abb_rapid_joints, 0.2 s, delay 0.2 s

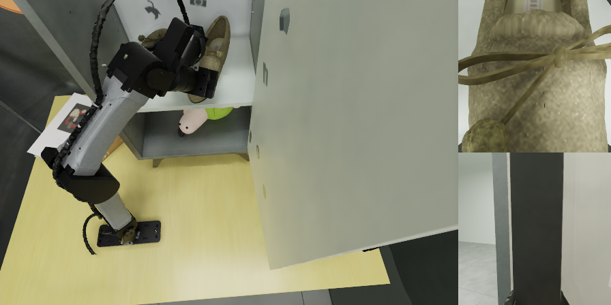R joints 144 31 49 4 33 -13, -110 -134 472, -30 90 32, 95 32 0, 30. L joints -49 101 129 -78 -18 -21, 309 54 363, 62 -26 -74, -38 -93 1, 83. Camera -160 9 854, 45 -3 -89, -8 -100 -1
T_ROB_R: MoveAbsJ [143.8,30.9,49.1,4.4,33.0,-12.8], vmax, fine, tool0;
T_ROB_R: g_MoveTo 29.8;
T_ROB_L: MoveAbsJ [-48.7,101.4,128.7,-77.9,-17.5,-20.5], vmax, fine, tool0;
T_ROB_L: g_MoveTo 83.0;

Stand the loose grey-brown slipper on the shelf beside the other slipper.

T_ROB_R: MoveAbsJ [144.4,30.9,49.3,6.0,32.4,-13.1], vmax, fine, tool0;
T_ROB_R: g_MoveTo 0.0;
T_ROB_L: MoveAbsJ [-48.6,101.9,129.4,-79.2,-17.7,-20.5], vmax, fine, tool0;
T_ROB_L: g_MoveTo 47.0;
